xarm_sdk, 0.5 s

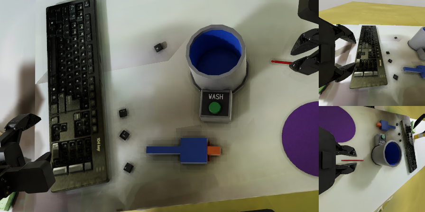R 448 -356 38, 16 50 -85, 96 -29 1, 23. L 357 196 59, 57 -16 -80, -81 1 -58, 76. Camera 117 -222 849, 31 18 -93, -9 -97 -22
right.set_servo_cartesian([447.6, -356.1, 38.3, 179.2, -31.7, 73.8])
right.set_gripper_position(215)
left.set_servo_cartesian([357.0, 196.3, 59.0, -144.0, -7.0, -96.0])
left.set_gripper_position(701)

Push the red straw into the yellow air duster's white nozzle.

right.set_servo_cartesian([452.4, -360.5, 33.1, 179.7, -31.4, 72.4])
right.set_gripper_position(201)
left.set_servo_cartesian([329.0, 295.2, 62.9, -139.4, -38.9, -66.7])
left.set_gripper_position(698)
